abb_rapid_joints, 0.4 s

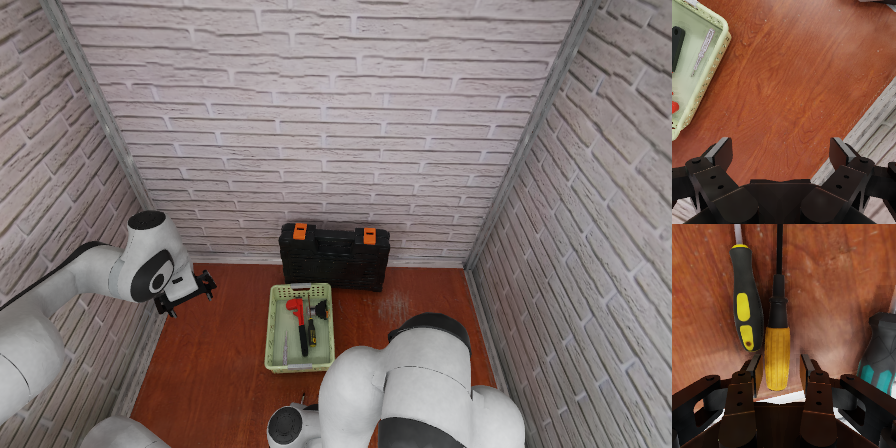R joints 12 10 16 -162 -19 171 60, 81 40 25, 0 0 -100, -25 -97 0, 34. L joints 34 -37 28 -147 18 113 88, 370 326 314, 0 0 -100, -57 82 0, 85. Camera -121 -52 1157, 69 0 -73, 2 -100 1
T_ROB_R: MoveAbsJ [12.1,9.8,16.1,-162.2,-19.2,171.1,60.0], vmax, fine, tool0;
T_ROB_R: g_MoveTo 33.6;
T_ROB_L: MoveAbsJ [33.5,-37.1,28.5,-147.4,18.4,112.8,87.5], vmax, fine, tool0;
T_ROB_L: g_MoveTo 85.0;

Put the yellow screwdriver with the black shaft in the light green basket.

T_ROB_R: MoveAbsJ [6.3,2.2,25.4,-163.7,-4.0,165.6,48.9], vmax, fine, tool0;
T_ROB_R: g_MoveTo 0.0;
